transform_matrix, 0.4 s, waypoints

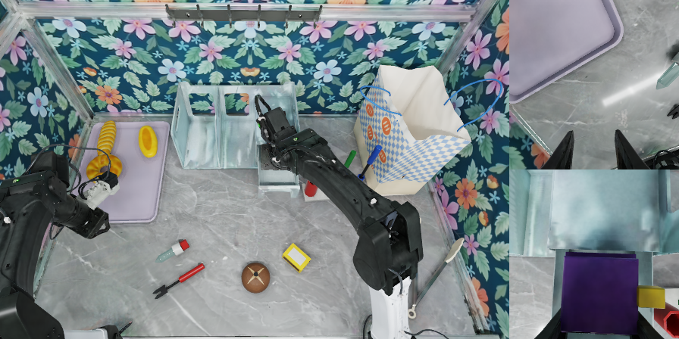R 469 -75 146, 51 5 -86, 5 -100 -2, 54. L 277 368 142, 15 -7 -99, -47 -88 -1, 39. Camera -5 -2 853, 53 -1 -85, 0 -100 1
right matrix: 0.861 0.050 0.506 0.469 0.030 -0.998 0.047 -0.075 0.508 -0.025 -0.861 0.146; gripper: 0.054
left matrix: 0.873 -0.466 0.148 0.277 -0.461 -0.885 -0.068 0.368 0.162 -0.009 -0.987 0.142; gripper: 0.039

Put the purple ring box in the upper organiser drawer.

right matrix: 0.870 0.057 0.490 0.469 0.040 -0.998 0.046 -0.075 0.492 -0.021 -0.870 0.089; gripper: 0.043
left matrix: 0.873 -0.465 0.149 0.277 -0.460 -0.885 -0.068 0.368 0.164 -0.009 -0.986 0.142; gripper: 0.040
